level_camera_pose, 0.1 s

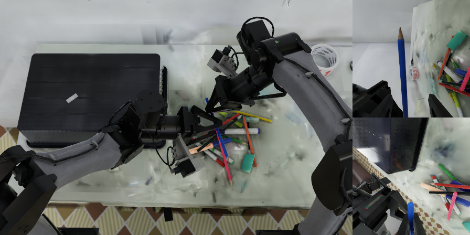R 79 706 301, -62 77 -17, 74 64 19, 6. L 82 712 251, 96 27 6, -26 96 -8, 51. Camera 877, -1 93 37, 100 1 0
R520677325438577483574564519006 L521678313596527506474596492051

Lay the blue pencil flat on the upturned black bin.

R520677325438577483574564519000 L521676314596527507473596489032
